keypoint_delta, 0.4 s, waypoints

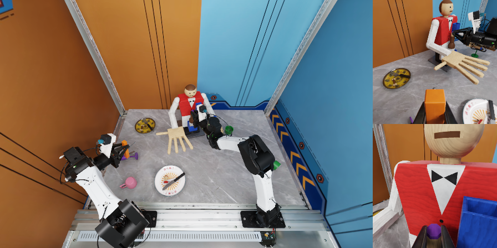R 37 662 652, -55 -7 83, 83 -1 55, 17. L -285 597 373, 55 24 80, 82 0 -57, 18. Camera 885, -1 77 64, 100 1 0

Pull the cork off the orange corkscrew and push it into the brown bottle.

R500502501487499491511499508 L500500500485500510515500490
